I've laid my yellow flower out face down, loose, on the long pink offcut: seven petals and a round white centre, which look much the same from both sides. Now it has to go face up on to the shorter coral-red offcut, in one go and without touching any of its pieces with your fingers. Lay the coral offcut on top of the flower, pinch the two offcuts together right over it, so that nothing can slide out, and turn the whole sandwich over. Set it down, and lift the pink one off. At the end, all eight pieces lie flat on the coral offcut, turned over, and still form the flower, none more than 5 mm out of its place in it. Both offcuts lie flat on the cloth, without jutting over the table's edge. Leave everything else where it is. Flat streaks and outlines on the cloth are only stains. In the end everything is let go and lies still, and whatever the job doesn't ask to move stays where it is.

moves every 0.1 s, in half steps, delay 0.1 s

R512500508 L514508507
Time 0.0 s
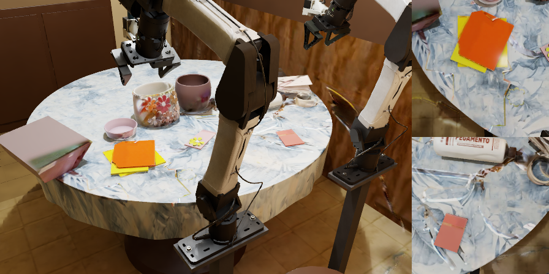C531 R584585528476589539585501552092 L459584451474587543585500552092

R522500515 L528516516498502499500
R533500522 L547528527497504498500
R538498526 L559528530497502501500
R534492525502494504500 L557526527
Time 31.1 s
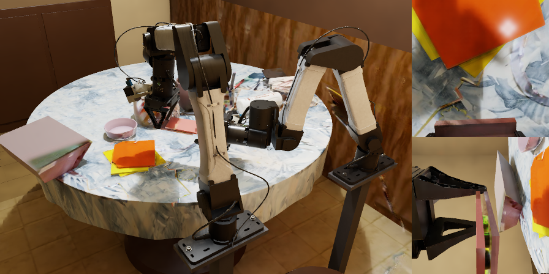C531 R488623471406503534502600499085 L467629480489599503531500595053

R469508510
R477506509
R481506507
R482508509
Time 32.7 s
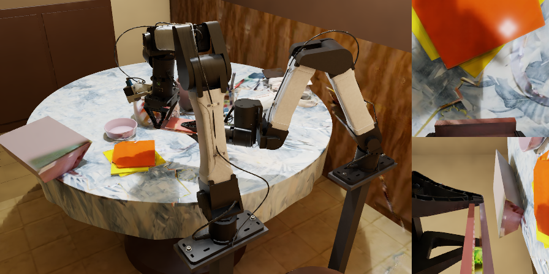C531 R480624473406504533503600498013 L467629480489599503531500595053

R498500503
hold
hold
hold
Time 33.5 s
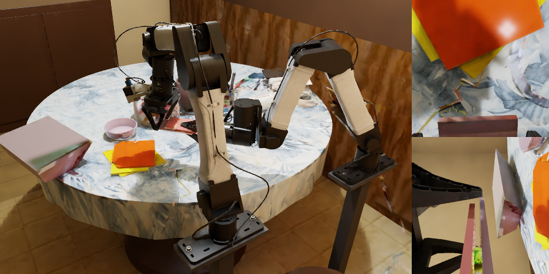C531 R480625474406505533505600499013 L466629480489599504531500595092

R501494496
R501494496
R501494496
R501494496 L500496500
R501494496 L500494500
R501496498515500496490 L499486502
R502496501531500490490 L498480503
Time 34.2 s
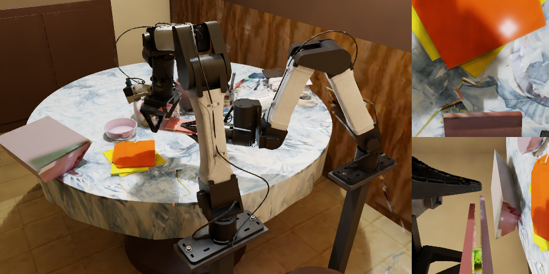C531 R480625474406505533505600500013 L467630479490599502531501595092

R502496501562500479490 L501462506
R500494500588500473490 L502446511506500502500
R501494498602500468490 L510442514507500500500
R501496498599500468490 L516450516508500496500
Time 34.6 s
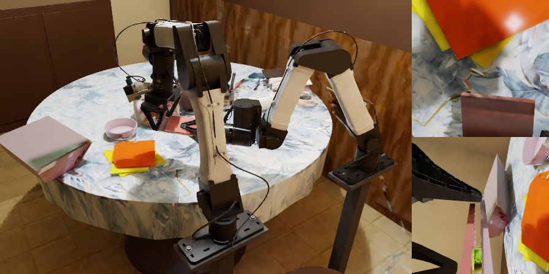C531 R480626474406504533516593534013 L468625477491600499531503595092

R500494500590500471490 L522462515507498493500
R502494501571500478490 L519468515507498493500
R502494501564500481490 L519474515506498495500
R501494498558500482490 L518478517506498495500
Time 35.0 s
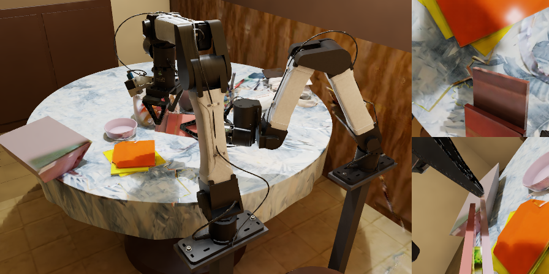C531 R480627474406503534526571566013 L471621475495600498531503595092

R501494498558500482490 L519480518506498495500
R500494500558500482490 L519480515506498495500
R502494501558500482490 L520482516506500495500
R500494500543500486490 L515484517508498496500
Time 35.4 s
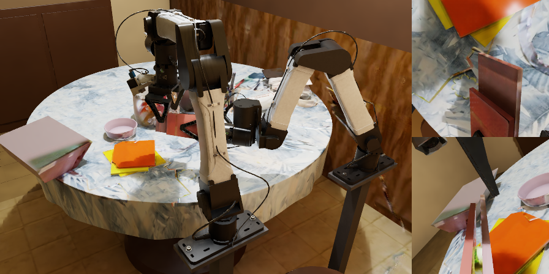C531 R480627475406502534531548582013 L473620475498600497531504595092

R501494498568500478490 L509484518508498498500
R501494498595500470490 L506484516508498498500
R502492501621500464490 L505486518507500500500
R502492501635500458490 L503484517507500500500
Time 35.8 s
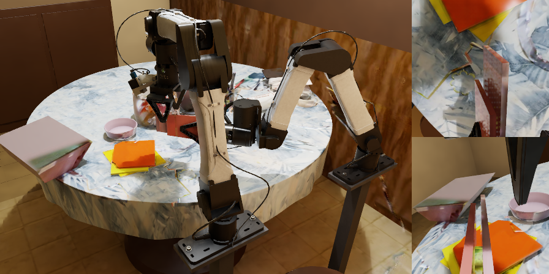C531 R480628475406501533533508594013 L474620475499600497531503595092

R500494500638500456490 L503484517507500500500
R501494498641500456490 L504490512
R500494500644500455490 L503496507
R502494501644500455490 L502500504
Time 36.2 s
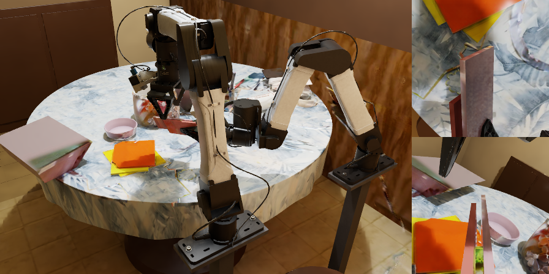C531 R480628476405500532526441576013 L474618477499600500531500595092

R502494501638500456490
R500494500632500459490
R501494498607500466490
R501494498588500473490
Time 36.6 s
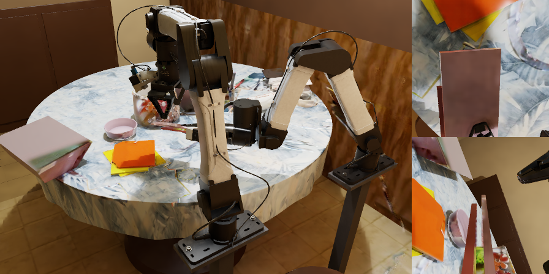C531 R481628477405500530508403524013 L474618477499600501531500595092

R500494500557500483490
R502494501533500491490
R500494500517500497490
R500494500507500500490
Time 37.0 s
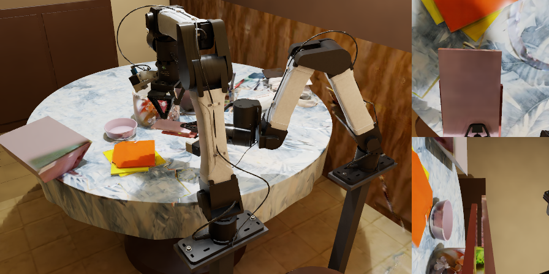C531 R481627477404500529500400501013 L474618477499600501531500595092

R501494498
R501494498
R500494500
R502496501
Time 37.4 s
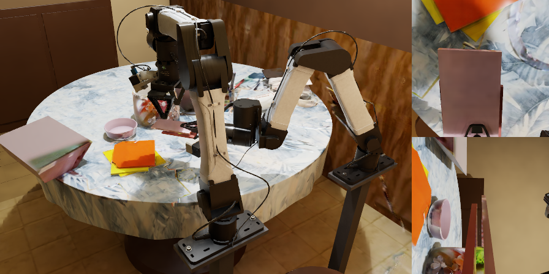C531 R481627477404500529500400499013 L474618477499600501531500595092

R500496500
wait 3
L508512496
L514524490
L521540480
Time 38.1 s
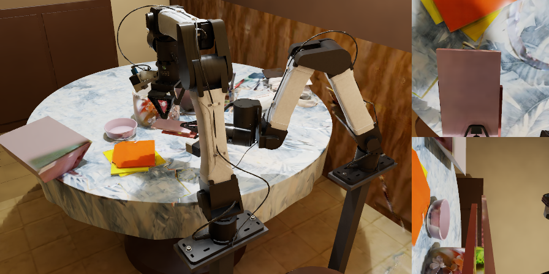C531 R481627477404499529500400499013 L475619478499600501532499595092

L524540472497502498500
L520526475
L513522480
L508522484
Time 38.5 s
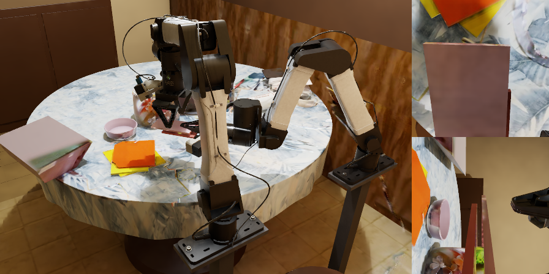C531 R481627477404499529500400499013 L478625476499600500533500594092

L508524484
L508516484
L507514486
L506514487
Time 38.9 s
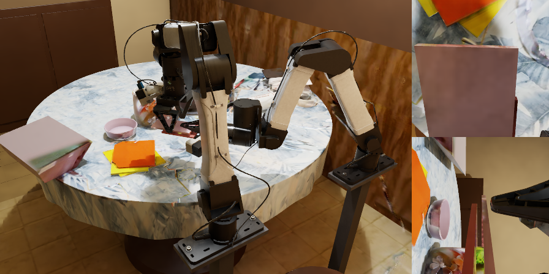C531 R481627477404499529500400499013 L478628475499600500533501594092

L506512487
L506512485
L506510487
L506510487
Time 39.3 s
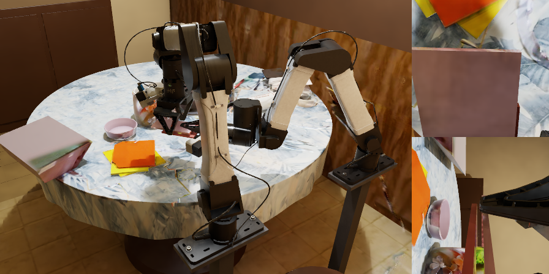C531 R481627477404499529500400499013 L478630475499600500533501594092

L506508487
L505506486
L505504486
L506504487
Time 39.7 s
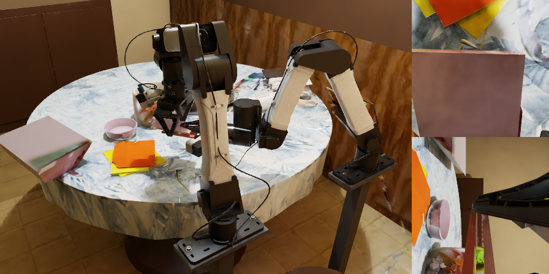C531 R481627477404499529500400499013 L478630475499600500533501594092

L505504489
L505502486
L504500491
L502500494
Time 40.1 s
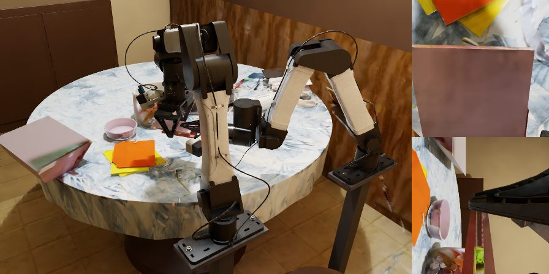C531 R481627477404499529500400499013 L479630474499600500533500594092

hold
hold
hold
hold
